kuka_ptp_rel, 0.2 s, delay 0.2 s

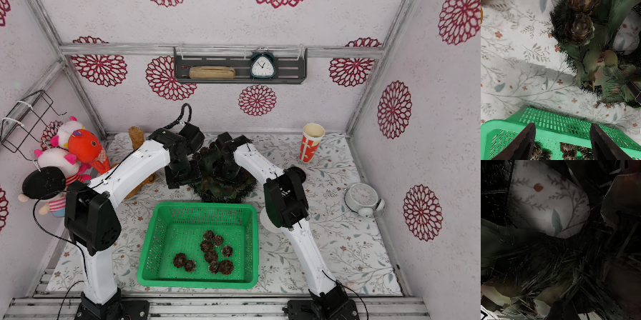R joints 31 143 128 -69 -13 46, 427 -1 49, 3 27 -96, -23 -94 -27, 0. L joints -30 113 105 -72 -5 -44, 361 115 157, 18 0 -98, 25 -97 4, 54. Camera -140 -56 873, 65 -1 -76, 0 -100 1

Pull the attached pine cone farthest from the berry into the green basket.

R: PTP_REL {A1 0.05, A2 0.02, A3 0.06, A4 -0.09, A5 0.10, A6 0.04}
L: PTP_REL {A1 1.26, A2 7.25, A3 7.91, A4 -0.57, A5 0.00, A6 1.56}
L: GRIP(59.9)
